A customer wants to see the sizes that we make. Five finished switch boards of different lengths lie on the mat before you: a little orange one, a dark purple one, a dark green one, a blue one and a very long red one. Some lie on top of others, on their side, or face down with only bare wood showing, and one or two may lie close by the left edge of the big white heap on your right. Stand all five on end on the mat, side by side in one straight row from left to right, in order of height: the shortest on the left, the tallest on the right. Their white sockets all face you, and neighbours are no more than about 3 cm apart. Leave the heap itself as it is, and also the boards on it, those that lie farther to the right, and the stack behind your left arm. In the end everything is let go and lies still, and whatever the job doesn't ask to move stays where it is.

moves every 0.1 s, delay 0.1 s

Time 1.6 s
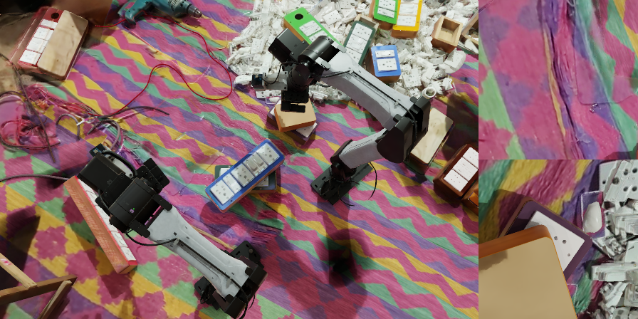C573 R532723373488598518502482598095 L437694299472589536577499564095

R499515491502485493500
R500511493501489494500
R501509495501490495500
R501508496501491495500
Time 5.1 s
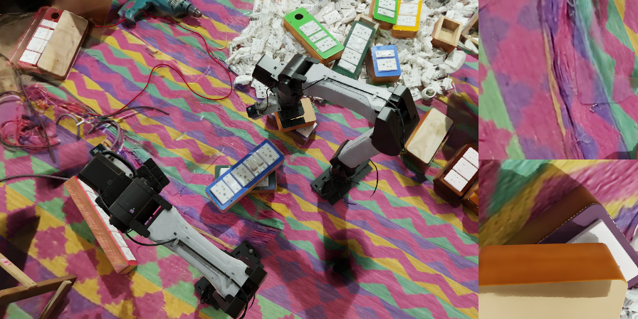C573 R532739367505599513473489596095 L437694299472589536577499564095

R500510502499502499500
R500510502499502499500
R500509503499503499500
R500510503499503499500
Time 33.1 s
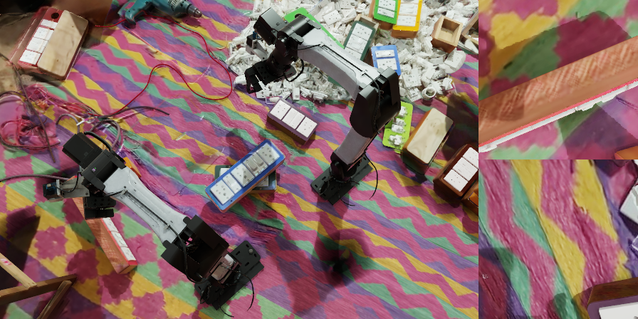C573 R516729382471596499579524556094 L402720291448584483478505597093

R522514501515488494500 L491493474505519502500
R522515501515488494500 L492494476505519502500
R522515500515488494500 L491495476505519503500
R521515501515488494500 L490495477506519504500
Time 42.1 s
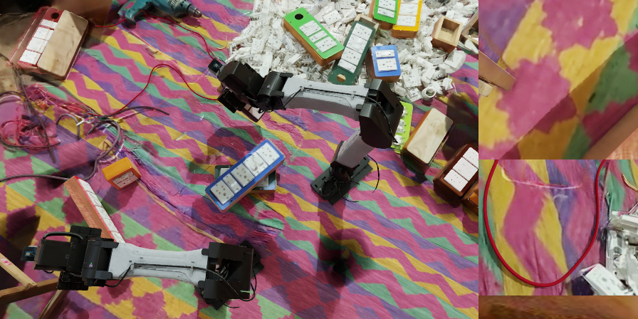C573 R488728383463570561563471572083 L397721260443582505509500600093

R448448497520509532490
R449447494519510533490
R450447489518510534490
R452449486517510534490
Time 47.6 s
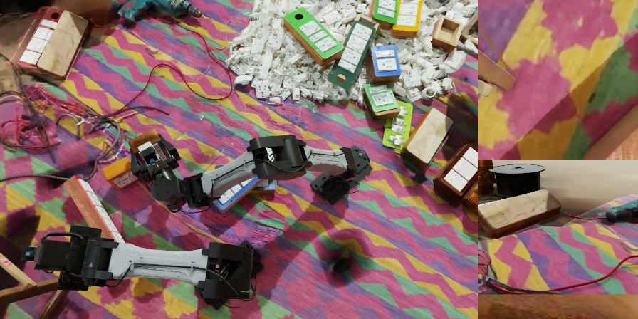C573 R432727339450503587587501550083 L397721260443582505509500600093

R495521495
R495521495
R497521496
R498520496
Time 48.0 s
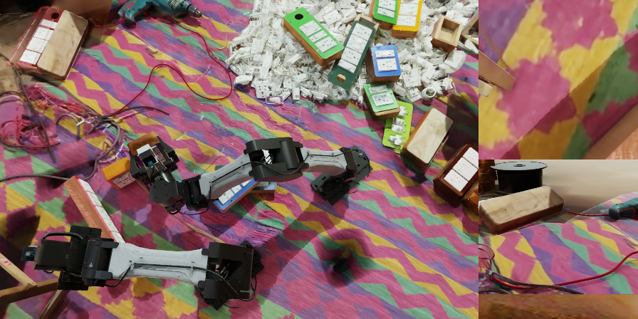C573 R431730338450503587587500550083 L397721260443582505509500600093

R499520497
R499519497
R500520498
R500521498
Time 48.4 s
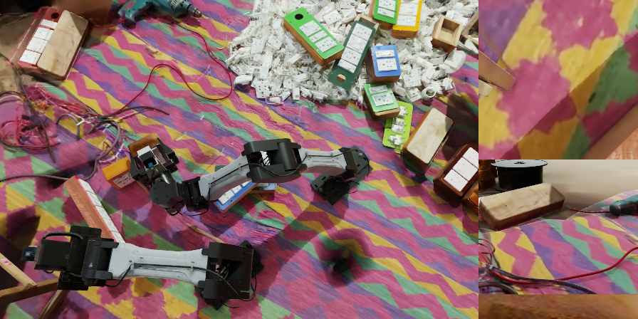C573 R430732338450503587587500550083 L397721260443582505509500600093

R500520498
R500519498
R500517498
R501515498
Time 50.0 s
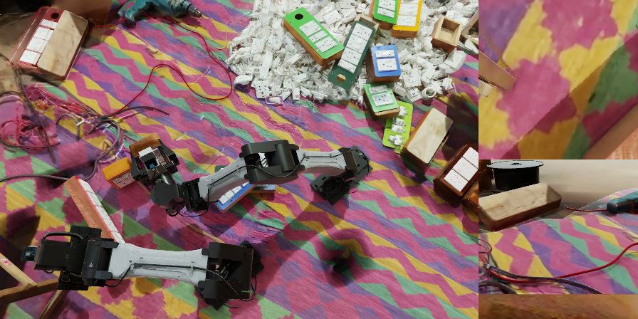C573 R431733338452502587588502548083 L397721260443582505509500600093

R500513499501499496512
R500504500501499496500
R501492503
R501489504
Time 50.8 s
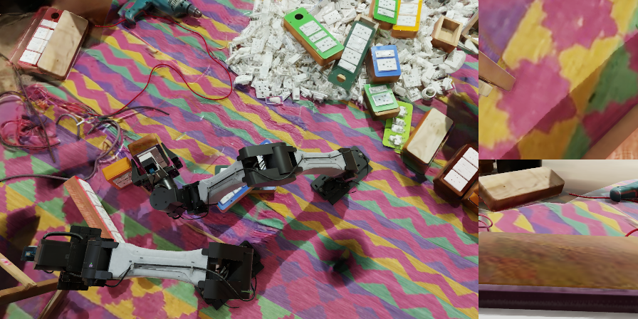C573 R431739336450506587586495550094 L397721260443582505509500600093

R502439502501499498500 L501501500
R502433502500498499500 L501501501499501499500
R502433501500498499500 L502502501
R507433501498495499500 L502503503498504497500
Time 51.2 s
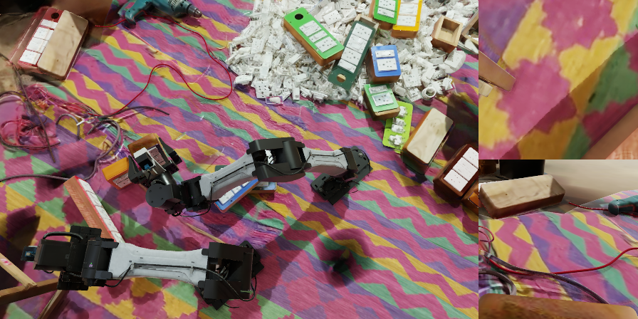C573 R431726336448508585585490552094 L397721260443582505509500600093

R513436500497493498500 L503505505497506496500
R517439501496491498500 L503506507496508495500
R527449501494489496500 L502510511495511494500
R534463501493487493500 L502513514494513492500
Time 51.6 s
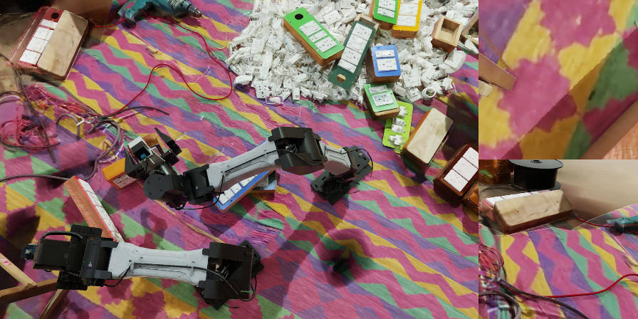C573 R435709335441512580580490560094 L397720261444583506514502599093

R535475500494487492500 L502514514494513492500
R538481499493486492500 L502514515494514492500
R540485499493486492500 L502513515494514492500
R539488499493486492500 L502513515494514492500
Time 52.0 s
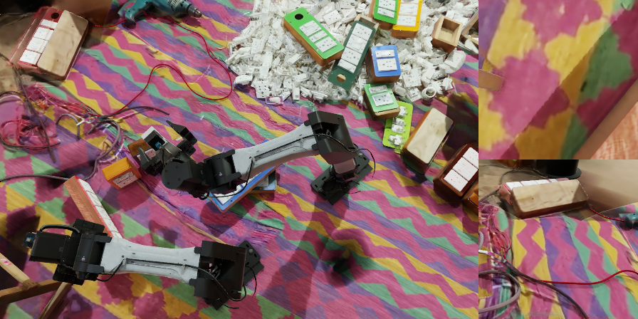C573 R448703334432525568567485573094 L396722266450586508527507596093

R541488499493486493500 L502513515494514492500
R543490500492486493500 L503514515494514491500
R543493502493487493500 L503515515494514491500
R543494502493487493500 L504515515494514491500
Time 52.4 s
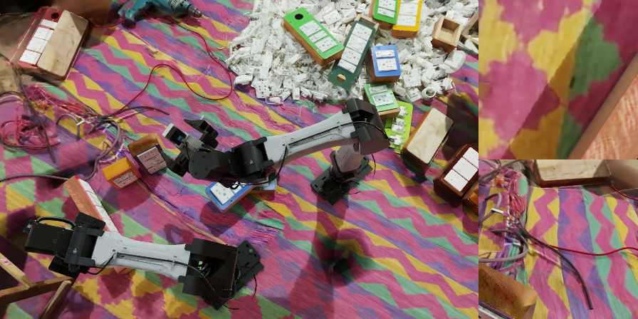C573 R462702333425537555554485583094 L395724270455589509539510592093

R544496501493487493500 L505515515494514491500
R544499500493487492500 L505515514494514491500
R545498501494487493500 L504515515494514491500
R545498501494487494500 L504516514494514491500
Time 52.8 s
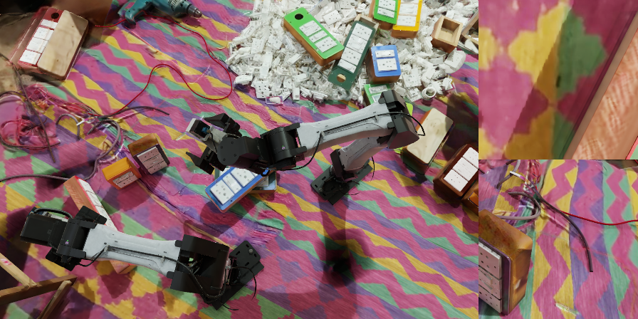C573 R474702333423546544543488589094 L395725274460591510548512587093

R546499501495487494500 L504516515494514491500
R533497500497490496500 L505514510496511492500
R532498500497490496500 L505514510496510492500
R535500500497489496500 L505514511495511492500
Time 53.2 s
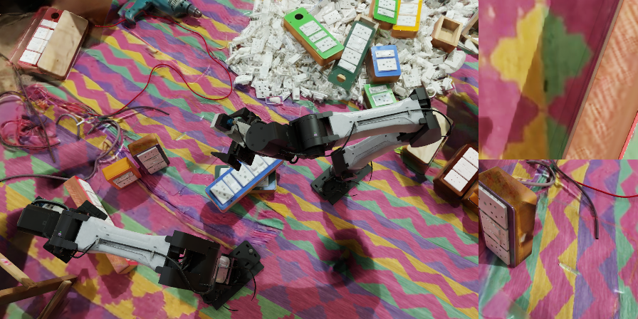C573 R487701332421553532533491594094 L394727277464593510557514581093

R543501501497489496500 L504515515495513491500
R533497500498491499500 L505515512496511492500
R532497498498490499500 L506516511495510492500
R533502498498490498500 L506516511495511491500
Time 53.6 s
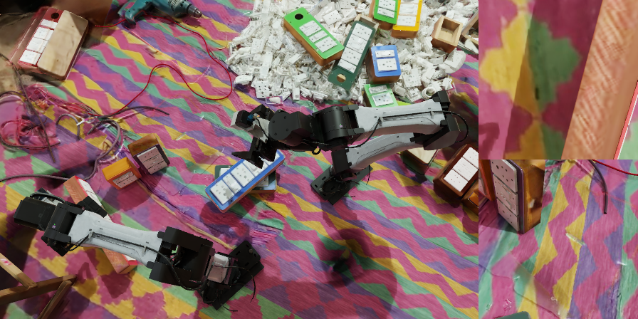C573 R499702333421557523524494597094 L394729280468594510565514575093

R538503499498490497500 L505516513495512491500
R530499498498491499500 L506515510495510492500
R525499497499492500500 L508515507495509492500
R520502496499493499500 L508514507496508493500
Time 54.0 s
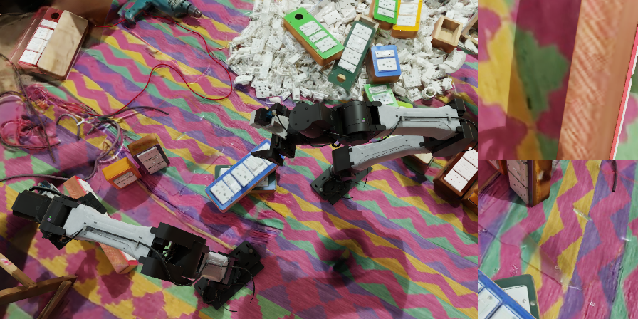C573 R509703333422560515517498598094 L393730284472595510572514568093

R519502497500493499500 L506514506496507493500
R516498498500495501500 L506514505496507493500
R513497499500495502500 L506513505496506493500
R511497499501496502500 L507513504496505493500
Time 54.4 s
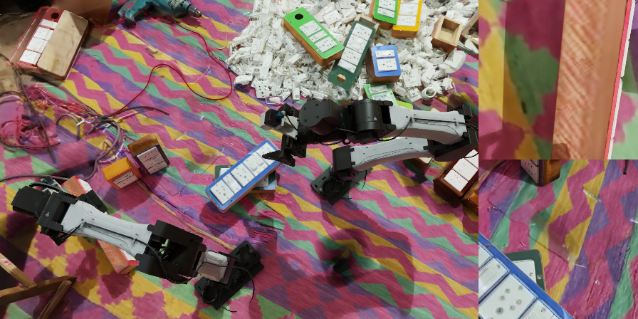C573 R515705332423563510513499599094 L392731286473596510575514565093

R509497500501496502500 L507513504496505493500
R508497499501496502500 L508513503496505493500
R507496500501497502500 L507513502496505493500
R506496500501497503500 L507513502496504494500
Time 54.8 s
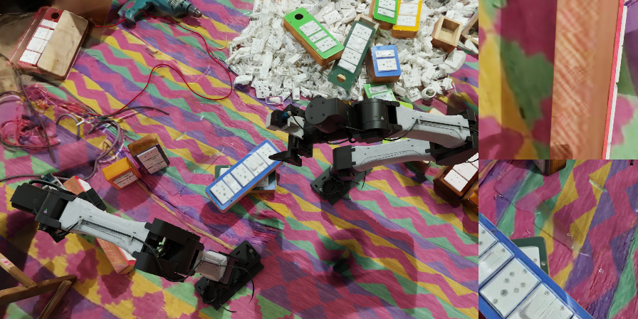C573 R519705331424564508510500599094 L392731287475596510577514562093

R503495500501498503500 L507512501497503494500
R501494501502498504500 L508512501497503494500
R499493501502498504500 L507512500497502494500
R498493501502499504500 L507512500497502494500
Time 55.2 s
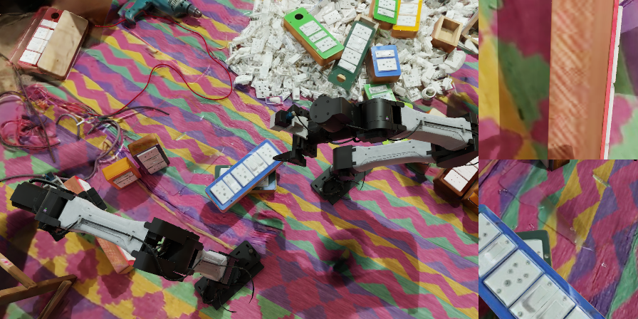C573 R520705331424564506509501600094 L392732288476597509578514561093

R498493502502499504500 L506511500497502495500
R497493502502499505500 L505507499498501497500
R497493502502500505500 L503502499
R497493501501500504500
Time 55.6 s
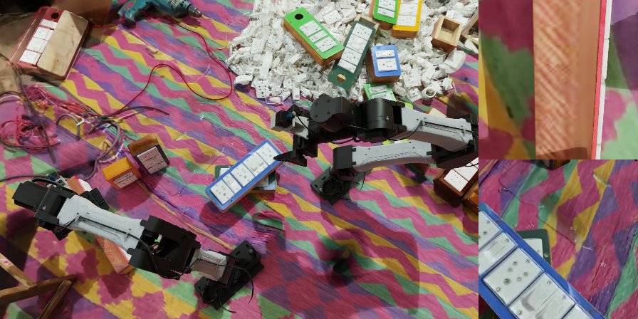C573 R521705331423564506508500600094 L394734288480598508580511560093

R496493501501500504500
R496494501501500503500
R496495501
R498497501
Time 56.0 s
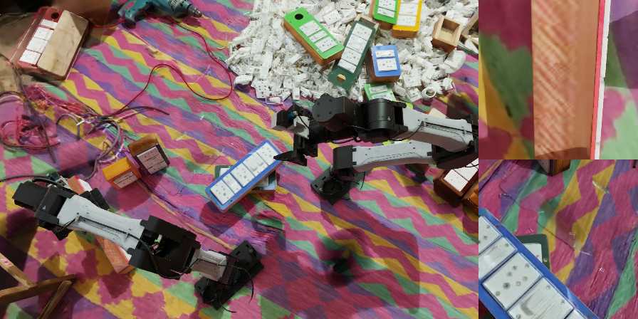C573 R520704331422562506508500600094 L394734288480598508580511560093

R499498501
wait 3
L501515500499500496500
L502530501498501493500
L502530501498501493500
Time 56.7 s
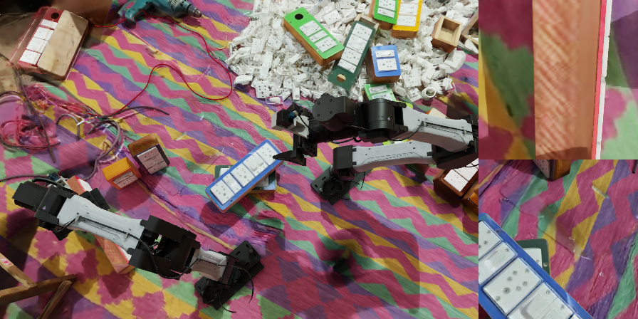C573 R520704331421561506508500600094 L394735288481598507580511560093

L502536501497501491500
L501532501497500492500
L499524501498500494500
L499523501499500495500
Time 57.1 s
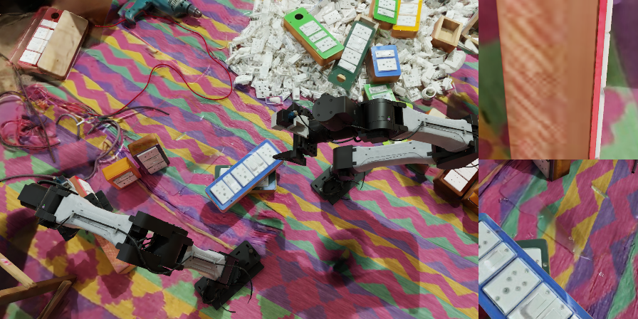C573 R520704331421561507508500600094 L395745288491600504581505559093

L497520501499500496500
L497520501499500497500
L497517501
L496514502500500498500
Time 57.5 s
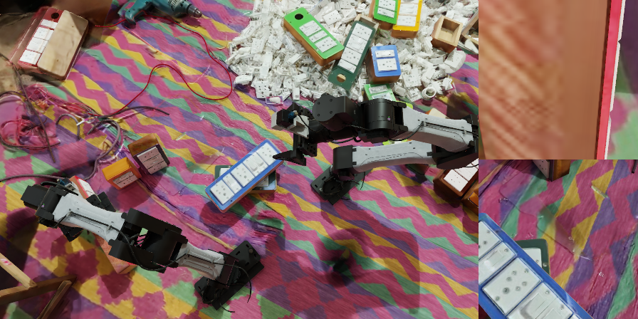C573 R520704331421561507508500600094 L396750287496600502581502559093

L496513501
L496516501500500498500
L496516502500500498500
L496515502500500498500
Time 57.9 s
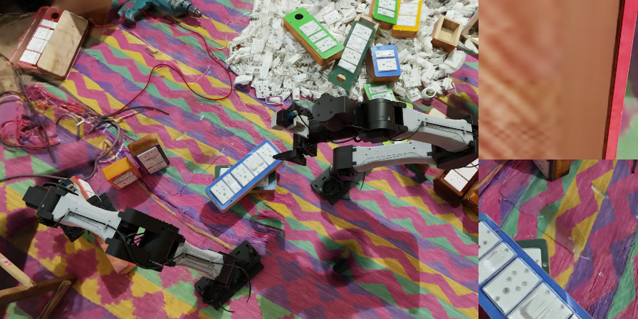C573 R520704331421561507508500600094 L396753287498600501581501559093

L495514502500500498500
L495511502
L494507502
L494503503
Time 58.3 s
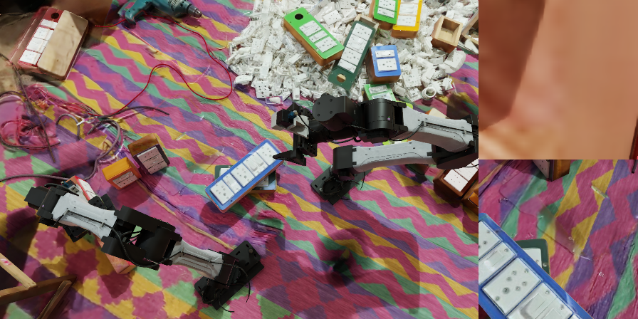C573 R520704331421561507508500600094 L396755287501600500581499559093

L494503503
L494503503
L494503503
L494503502
L495501502
L496499501
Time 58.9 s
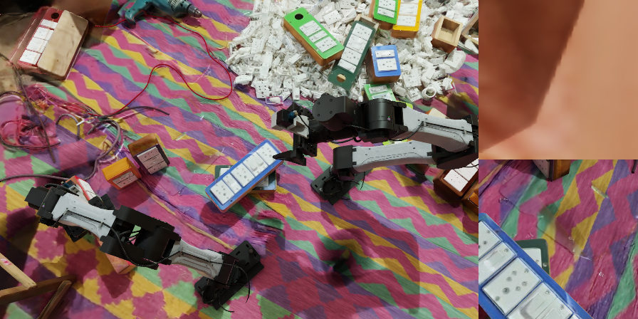C573 R520704331421561507508500600094 L396757287501600500581499559093

L496498501
L498498500
hold
hold
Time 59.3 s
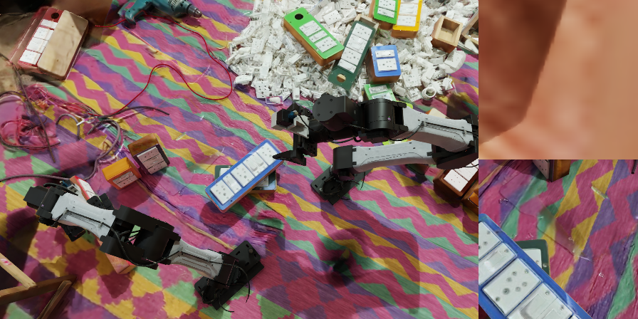C573 R520703331421561507508500600094 L395756288499600501581500559093

hold
L500500499500500500460
L501500499500500500460
L501500500500500500460
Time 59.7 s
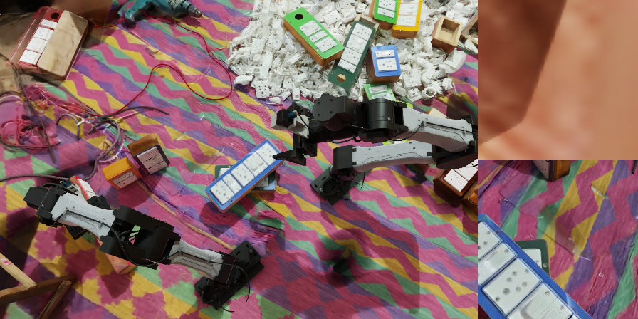C573 R520703331421561507508500600094 L395756288499600501581500559052

L501500500500500500460
L500500500500500500460
L500500499500500500460
L500500499500500500460
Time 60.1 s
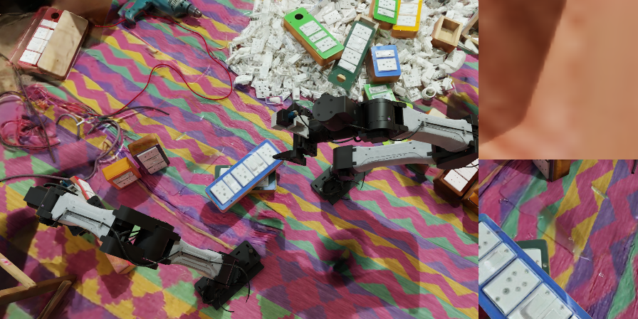C573 R520703331421561507508500600094 L395756288500600501581500559044

L500500499499500500460
L505492499499500498490
L509484497499500496490
L511470497501500496490
L513456498504501496490
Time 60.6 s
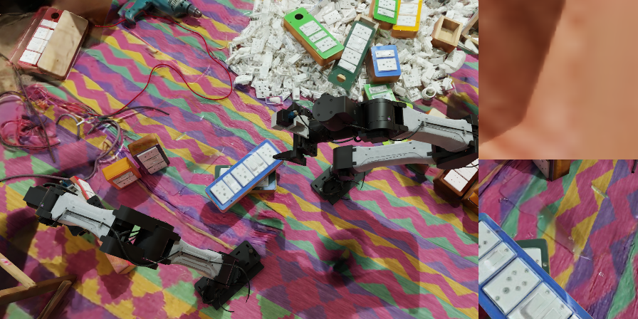C573 R520704331421561507508500600094 L395754288501600501581499558044

L515439500510501499490
L519424503517500501490
L524414508523500504490
L521427507520500504490
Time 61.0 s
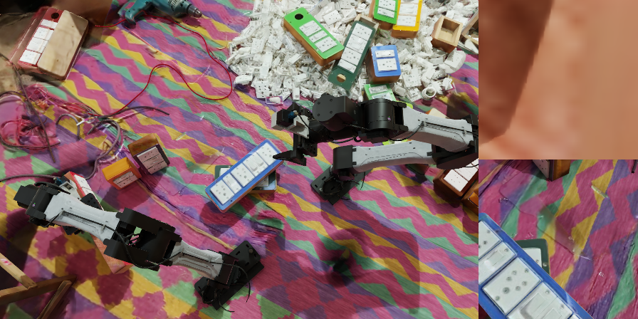C573 R520704331421561507508500600094 L396742288501600509582494557044

L524428513522501505490
L531434523525503504490
L537432530529505503490
L544429538531507504490
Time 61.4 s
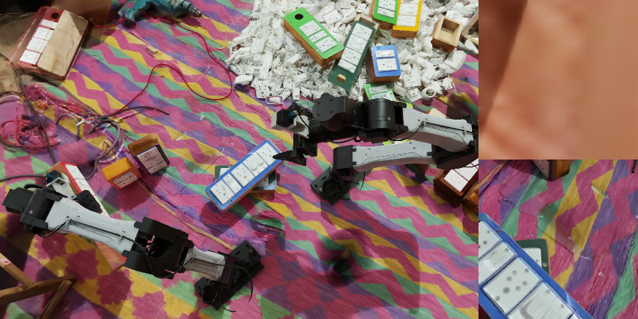C573 R520704331421561507508500600094 L400727293496596527583488554044

L537445530525506503490
L541452534525507501490
L543461537524508499490
L545462541525510498490
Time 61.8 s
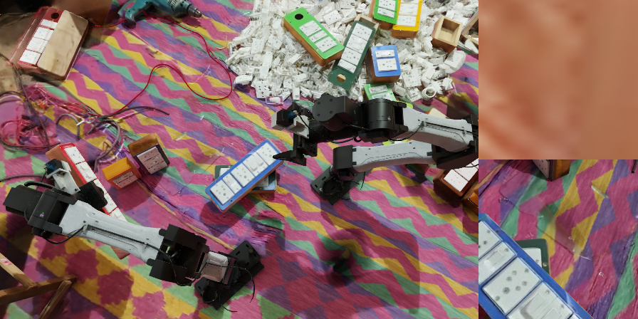C573 R520704331421561507508500600094 L409715300495589544586481547044

L543459540525509500490
L540456540526509501490
L539457541526509501490
L536458541526509501490
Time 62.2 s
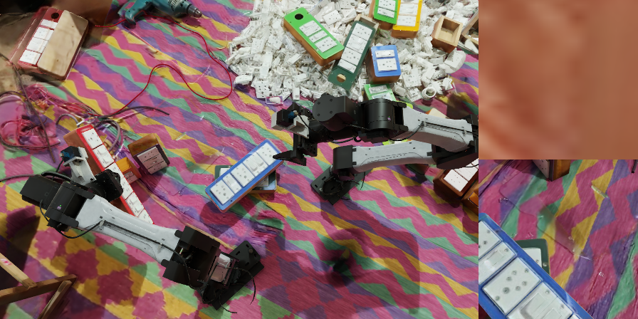C573 R520704331421561507508500600094 L419710309501582557590474536044

L537459542527509501490
L538458542527510500490
L536458539526510501490
L536456539527512501490
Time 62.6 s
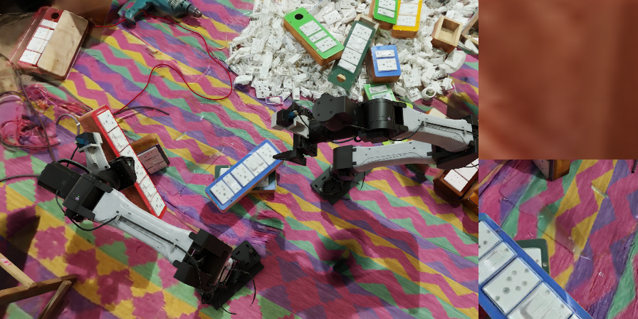C573 R520704331421561507508500600094 L428706319508574567592468524044

L538457539528513501490
L536459536527512500490
L538458537528514500490
L539456537529515501490
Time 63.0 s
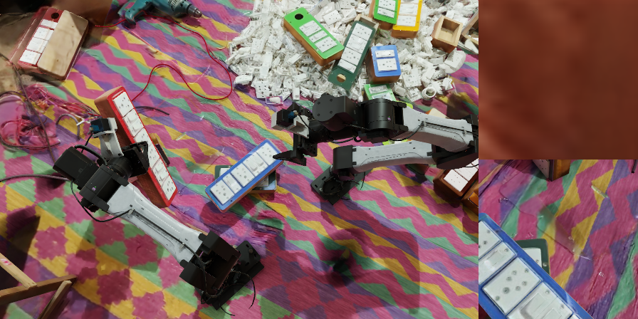C573 R520704331421561507508500600094 L437703329516564575593465510044

L536457533527515501490
L538457533528517501490
L539457534529518502490
L535460528527516502490
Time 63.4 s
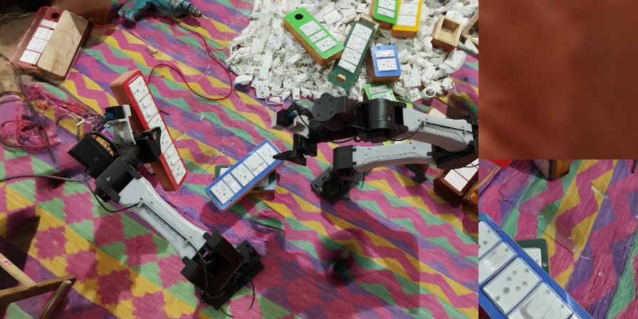C573 R520704331421561507508500600094 L445701339526553581593464494044

L539461528528518502490
L540460529529520502490
L536460523527518503490
L539461524528520502490
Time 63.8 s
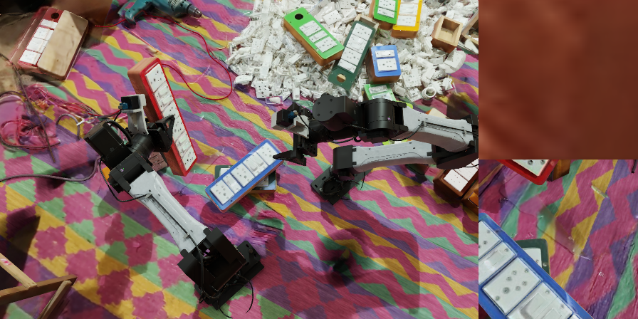C573 R520704331421561507508500600094 L454701348537542583591465477044

L540466524529521502490
L535470519525519502490
L538474520525521502490
L538477521526522502490
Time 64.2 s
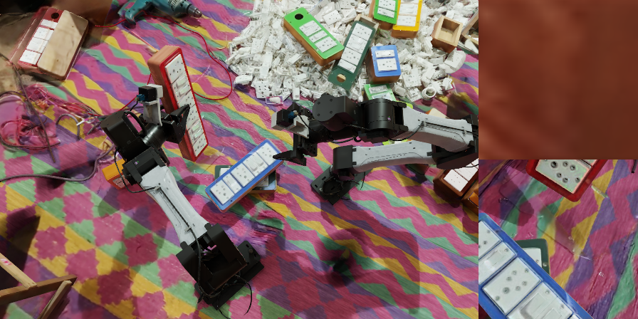C573 R520704331421561507508500600094 L462699355547530583587471461044

L533480516523519501490
L537485514522520501490
L537486513522521501490
L533484510521519502490
